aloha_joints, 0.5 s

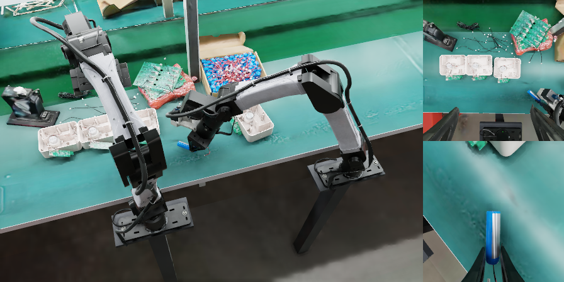R joints 65 121 89 -35 -2 19, 197 142 46, 13 38 -91, 74 -65 -17, 18. L joints 12 78 99 -86 6 12, 273 353 301, 44 0 -90, -1 -100 -1, 92. Camera -443 269 1004, 55 -16 -82, -27 -96 0
[0.215, 1.359, 1.723, -1.494, 0.101, 0.206, 1.00, 1.140, 2.108, 1.559, -0.615, -0.034, 0.330, 0.20]

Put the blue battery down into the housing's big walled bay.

[0.215, 1.359, 1.723, -1.494, 0.101, 0.206, 1.00, 1.058, 1.862, 1.369, -0.646, -0.143, 0.743, 0.00]
